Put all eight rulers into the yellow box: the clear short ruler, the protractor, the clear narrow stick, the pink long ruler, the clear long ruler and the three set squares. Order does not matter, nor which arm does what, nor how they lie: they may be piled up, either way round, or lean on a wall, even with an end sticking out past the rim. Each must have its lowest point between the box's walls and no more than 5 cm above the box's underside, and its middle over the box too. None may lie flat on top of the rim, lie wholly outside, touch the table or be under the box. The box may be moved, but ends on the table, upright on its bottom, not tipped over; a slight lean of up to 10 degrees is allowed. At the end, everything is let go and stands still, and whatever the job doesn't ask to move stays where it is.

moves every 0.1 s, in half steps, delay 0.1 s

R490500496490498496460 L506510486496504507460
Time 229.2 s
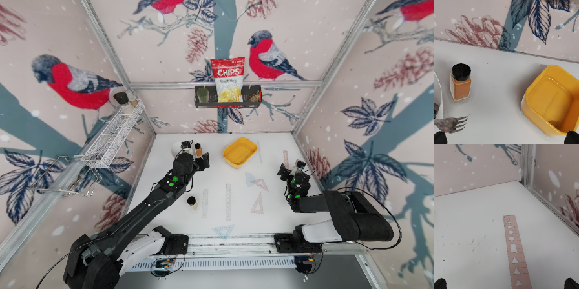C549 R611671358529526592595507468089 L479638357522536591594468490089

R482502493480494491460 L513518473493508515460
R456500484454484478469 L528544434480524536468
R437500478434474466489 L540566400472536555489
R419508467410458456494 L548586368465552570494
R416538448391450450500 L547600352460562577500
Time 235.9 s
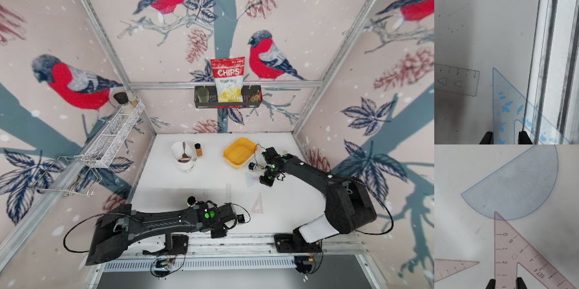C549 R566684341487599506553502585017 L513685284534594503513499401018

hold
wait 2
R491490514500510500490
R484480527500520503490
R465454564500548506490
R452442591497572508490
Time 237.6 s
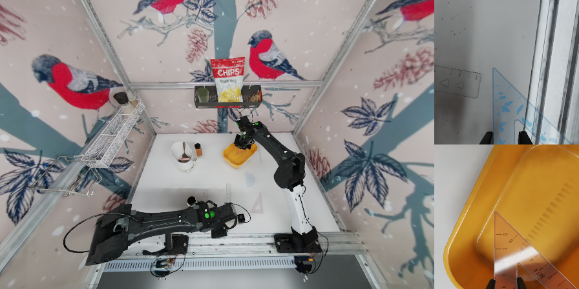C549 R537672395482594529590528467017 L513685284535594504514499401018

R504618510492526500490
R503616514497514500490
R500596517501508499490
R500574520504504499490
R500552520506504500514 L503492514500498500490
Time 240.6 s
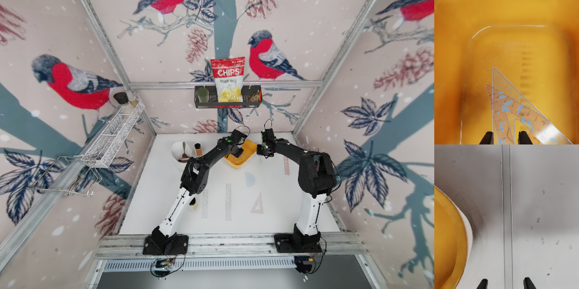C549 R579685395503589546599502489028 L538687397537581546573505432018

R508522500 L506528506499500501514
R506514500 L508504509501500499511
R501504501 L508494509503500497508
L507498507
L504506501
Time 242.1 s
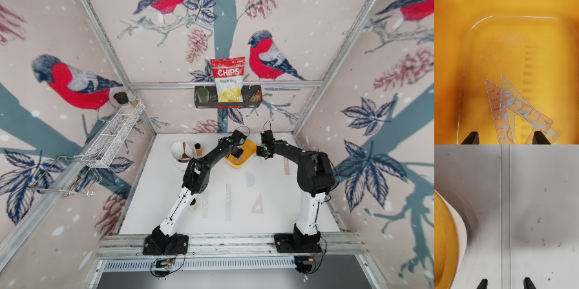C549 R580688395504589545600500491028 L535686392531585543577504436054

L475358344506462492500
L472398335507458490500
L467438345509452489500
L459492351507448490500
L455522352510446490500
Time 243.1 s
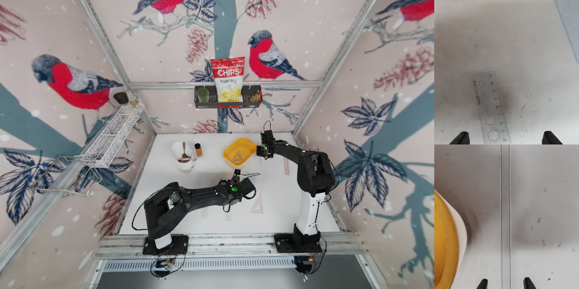C549 R580688395504589545600500491028 L523688324509584553597503478054

L471510444517462483500
L479490481516472485500
L477484500513480490500
L479484504510488496500
L480482502507494499500
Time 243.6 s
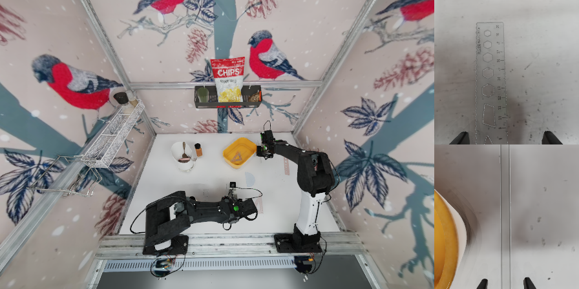C549 R580688395504589545600500491028 L521691317507581558600497493054

L480484502507496502500
L480484500507498502500
L483486500506498503500
L489490500
L493498498
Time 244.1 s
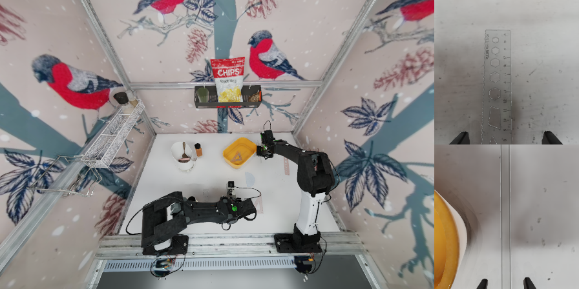C549 R580688395504589545600500491028 L520689317506579561600496495054

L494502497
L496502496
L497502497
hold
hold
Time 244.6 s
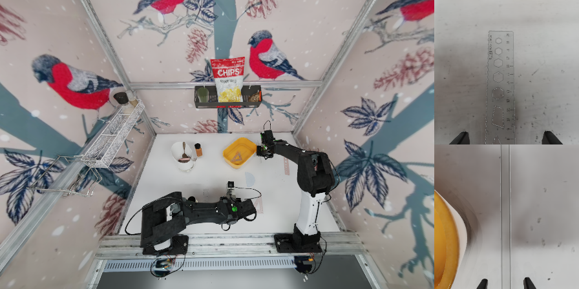C549 R580688395504589545600500491028 L519689317505579561600497495054

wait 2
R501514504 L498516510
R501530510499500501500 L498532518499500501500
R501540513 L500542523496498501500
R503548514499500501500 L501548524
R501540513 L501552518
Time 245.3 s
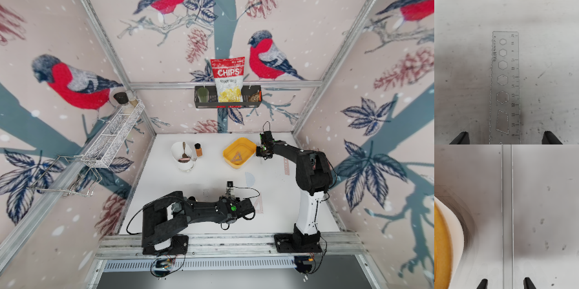C549 R580691396504590544600500490028 L518691319504579561600498496054

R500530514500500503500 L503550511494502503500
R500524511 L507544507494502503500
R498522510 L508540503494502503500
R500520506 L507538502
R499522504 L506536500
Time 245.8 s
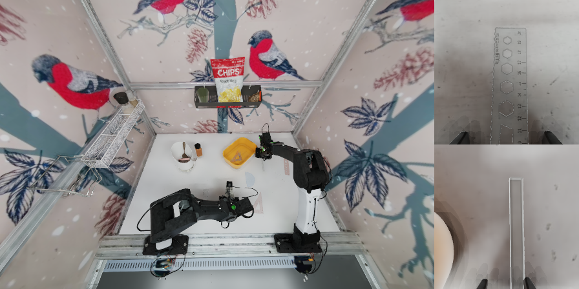C549 R580695397504590543599500490028 L517697321502579561600500497054

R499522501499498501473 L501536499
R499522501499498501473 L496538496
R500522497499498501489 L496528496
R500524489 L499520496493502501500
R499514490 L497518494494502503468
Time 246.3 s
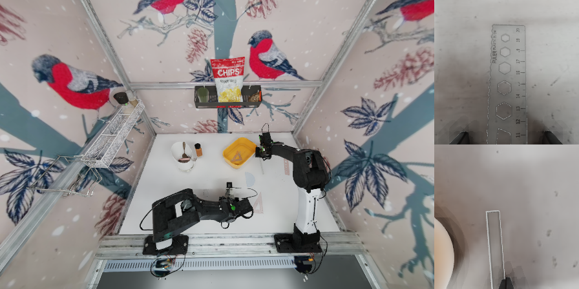C549 R580695398504589545599500490000 L518698321504578562600498497054

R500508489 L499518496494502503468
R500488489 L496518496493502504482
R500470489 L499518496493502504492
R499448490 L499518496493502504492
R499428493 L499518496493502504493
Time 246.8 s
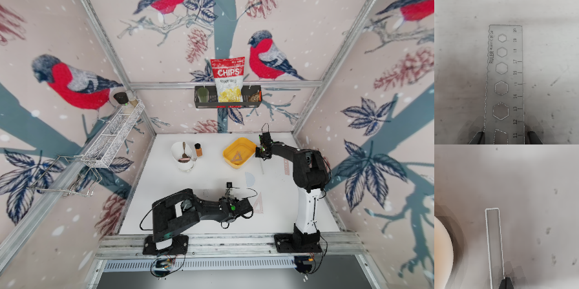C549 R580695397505590543599500490000 L518698321504578562600498497030

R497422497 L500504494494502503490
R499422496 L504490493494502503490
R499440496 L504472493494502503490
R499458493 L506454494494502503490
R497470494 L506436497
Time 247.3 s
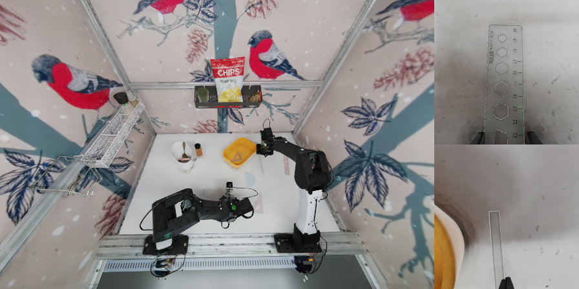C549 R580687398505591542599499490000 L517698320502580560600500497030

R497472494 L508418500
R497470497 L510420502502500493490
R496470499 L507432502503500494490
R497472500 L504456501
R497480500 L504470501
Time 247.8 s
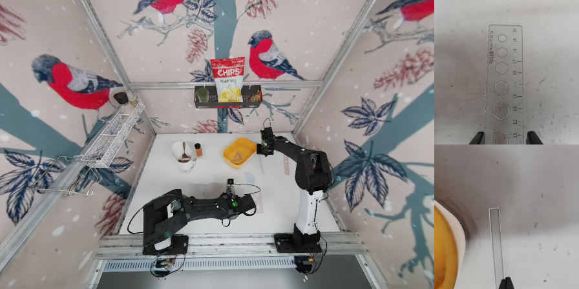C549 R580684397504590543600500490000 L517688320501581559600501496030

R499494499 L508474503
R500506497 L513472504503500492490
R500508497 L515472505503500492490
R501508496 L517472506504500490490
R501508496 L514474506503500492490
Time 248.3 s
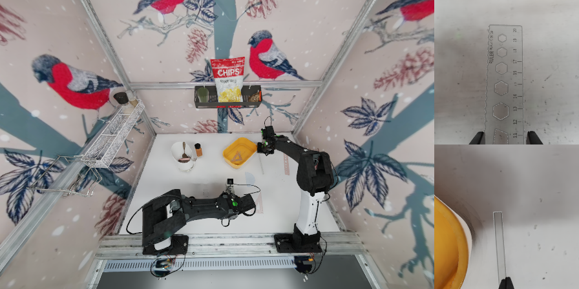C549 R580683397503590544600501491000 L517687320500581558600502496030

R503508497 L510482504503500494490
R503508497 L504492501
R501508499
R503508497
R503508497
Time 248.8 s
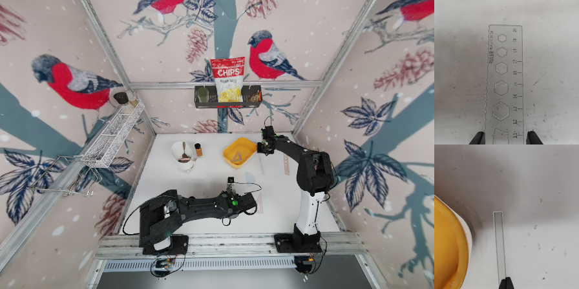C549 R580683397503590544600501491000 L518685320503581559600499496030

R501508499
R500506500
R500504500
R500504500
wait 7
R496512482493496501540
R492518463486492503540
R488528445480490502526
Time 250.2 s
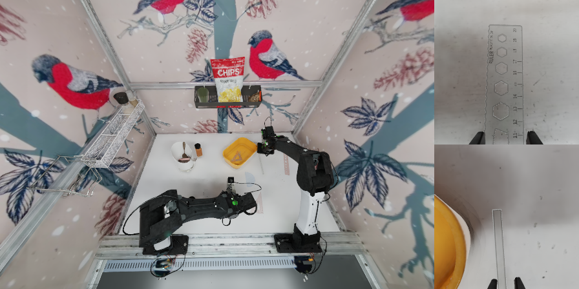C549 R580685395503591541600501492039 L518685320503581559600499496030

R487526438480488502500
R488510456486490503500
R491488476494492503500
R492470497
R493470501506496503500
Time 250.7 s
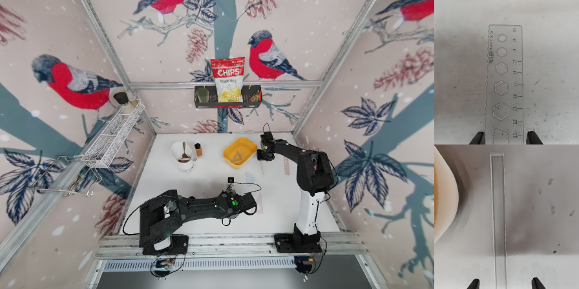C549 R579692387501595530600501495040 L518685320503581559600499496030

R494468503507498502500
R494468503506498500500
R496472501
R499482501
R499494501
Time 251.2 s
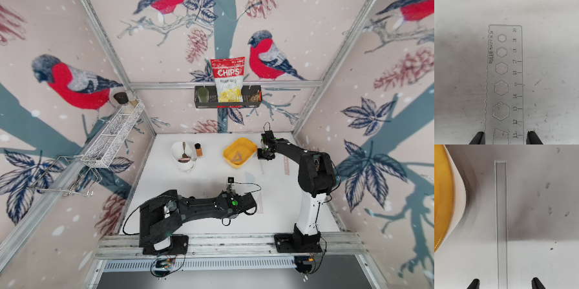C549 R579689388500595532600501496040 L518685320503580559600499496030

hold
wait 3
R496520501
R493540501497498500500
R494552500
R496566496494498500500
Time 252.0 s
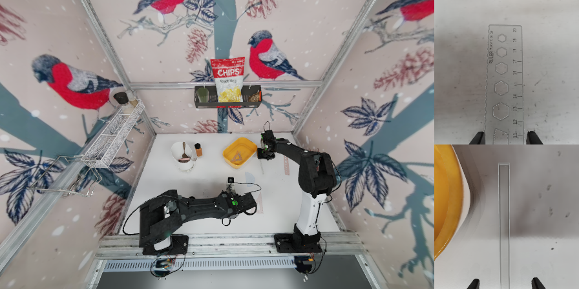C549 R578688388500594533600501497040 L518685320503580559600499496030

R499572493493498498500
R499570493490498498500
R499560493493498498500
R499550493494500500500
R499544493494500500460
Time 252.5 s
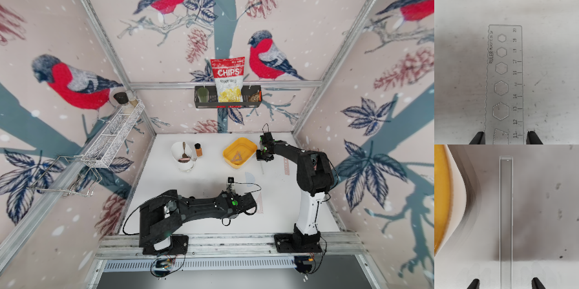C549 R578693388500594533600501498040 L518685320503580559600499496030

R499542493494500500460
R500542492493500498482
R500542489493500498500
R500534486492500500500
R502522487493500498500
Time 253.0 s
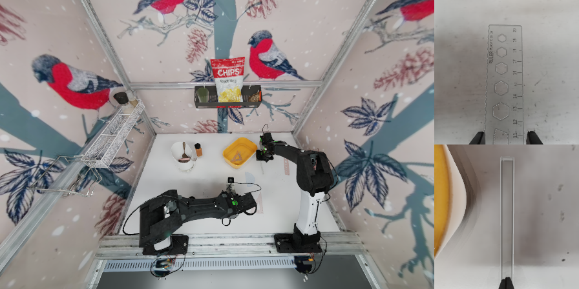C549 R578694388500594533600501498000 L518685320503580559600499496030

R500496492
R502478490
R502456493
R500434500
R500428503
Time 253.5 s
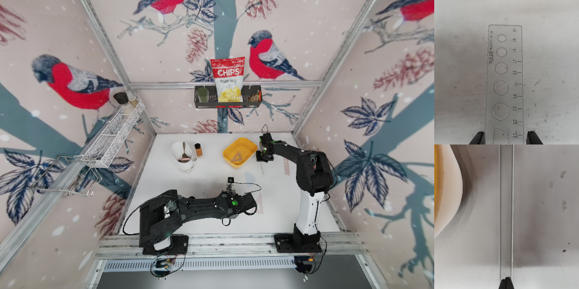C549 R578693387500596529600500498000 L518685320503580559600499496030

R500430500
R500448497
R500466497
R501476499
R501478501
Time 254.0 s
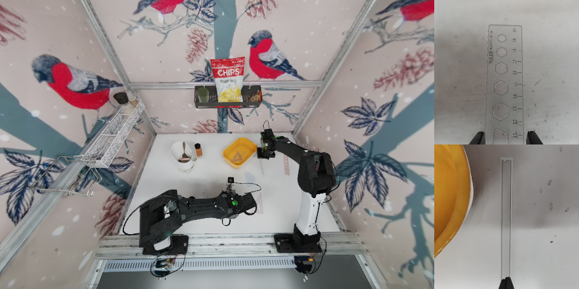C549 R578687386500596529600500498000 L518685320503580559600499496030

R500478503
R500476506
R500478506
R500480506
R500488503
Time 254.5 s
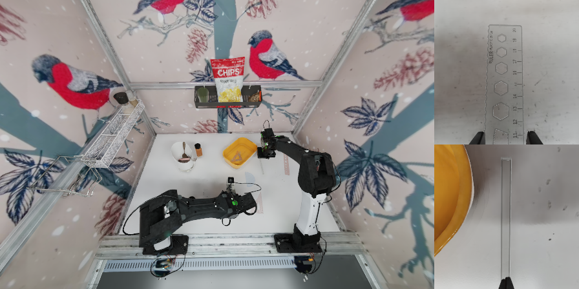C549 R578685387500596529600500498000 L518685320503580559600499496030

hold
hold
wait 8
R500528503499500501540
R498552507499502501540
R498572507500502500526
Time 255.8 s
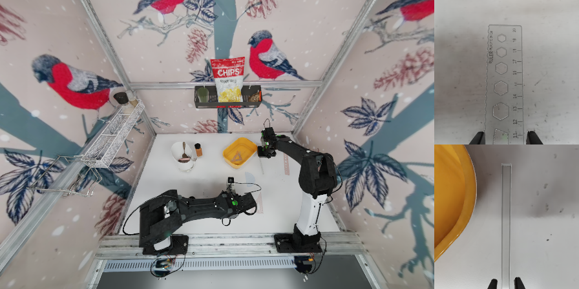C549 R578683387500595531600501498027 L518685320503580559600499496030

R500592503
R501598499494504500500
R501590501494504500500
R501570501
R501558501
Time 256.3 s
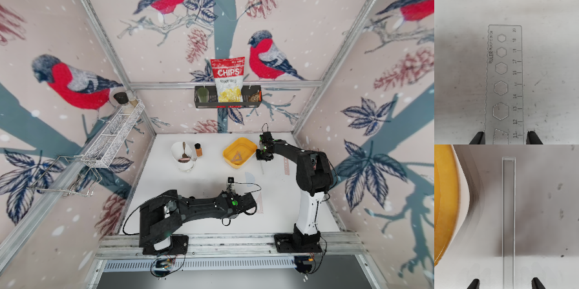C549 R577693388500595532600501498040 L518685320503580559600499496030

R501550496
R504548493494502500500
R504548490493502498460
R504546487493502498460
R505546485490502498482
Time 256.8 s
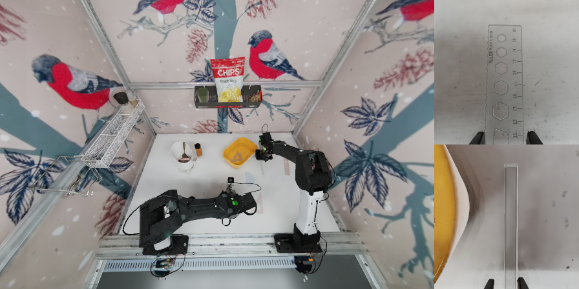C549 R577694390499594534600502497009 L518685320503580559600499496030

R506546483490502498500
R506536483490502498500
R505524485493502498500
R505500485493502498500
R506482486493502498500
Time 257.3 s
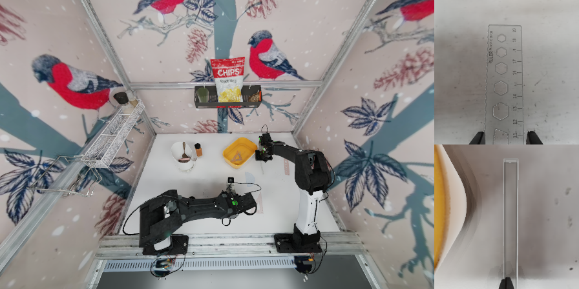C549 R577695389499594533600501497000 L518685320503580559600499496030

R506460486493502498500
R504440487
R503432497
R501430499
R501446499
